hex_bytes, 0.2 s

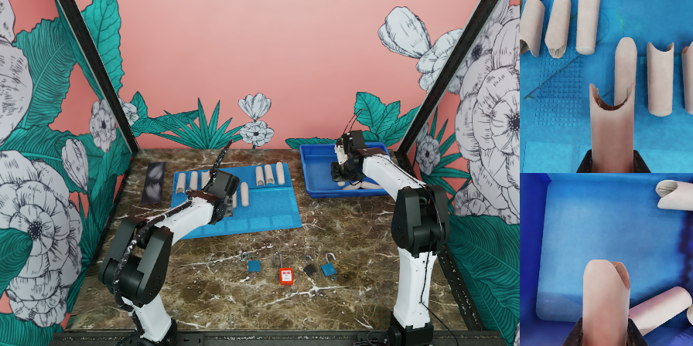R 292 800 648, -4 88 47, 100 1 8, 28. L -138 804 518, -15 82 56, 99 9 14, 27. Camera 891, 1 77 64, 100 -1 0

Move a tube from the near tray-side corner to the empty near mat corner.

7D66F178D81C83C7FBE9D7F96D38097F88107EEEA2
